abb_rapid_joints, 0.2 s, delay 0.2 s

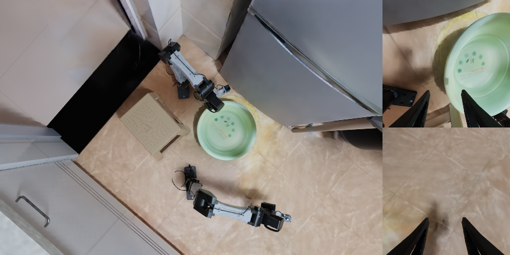R joints -21 96 86 -44 1 -10, 415 -473 195, 54 -22 -81, -23 -97 11, 60. L joints -51 67 61 -71 -10 -74, 162 155 159, 28 -7 -96, 37 -91 18, 59. Camera 15 -44 1529, 1 5 -100, 100 -9 1
T_ROB_R: MoveAbsJ [-21.4,96.4,86.0,-43.6,0.8,-10.3], vmax, fine, tool0;
T_ROB_R: g_MoveTo 60.0;
T_ROB_L: MoveAbsJ [-51.4,66.6,60.7,-70.6,-10.0,-73.6], vmax, fine, tool0;
T_ROB_L: g_MoveTo 59.0;

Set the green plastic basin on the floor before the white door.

Stop;
